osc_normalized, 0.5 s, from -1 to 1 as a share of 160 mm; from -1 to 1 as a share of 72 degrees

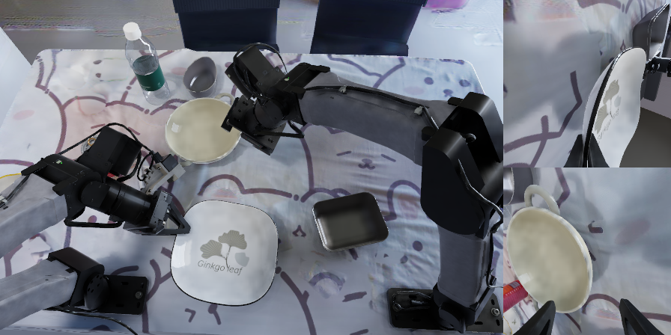R 319 58 94, 26 38 -89, -29 -85 -44, 65. L 113 160 85, -11 -69 -71, -14 -70 70, 5. Camera -85 6 720, 46 4 -89, 5 -100 -2

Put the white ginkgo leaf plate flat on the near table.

[0.000, 0.000, 0.000, 0.000, 0.000, 0.000, -0.44, 0.006, 0.008, -0.102, -0.001, -0.005, 0.007, 1.00]
